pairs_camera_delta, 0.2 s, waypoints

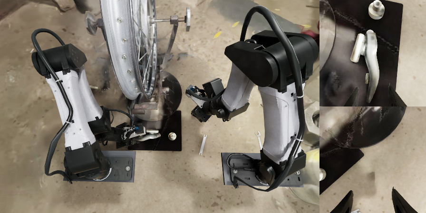R 168 11 790, -27 5 96, 68 -70 23, 57. L -108 143 813, 63 25 73, 13 90 -42, 40. Camera 857, -6 -36 -93

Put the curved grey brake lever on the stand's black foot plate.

R: position x=+0 y=+0 z=+0 rotation rx=+0.0 ry=+0.1 rz=+0.1 grip=+1 | L: position x=-44 y=-28 z=-11 rotation rx=+1.8 ry=-1.4 rz=-2.7 grip=+1
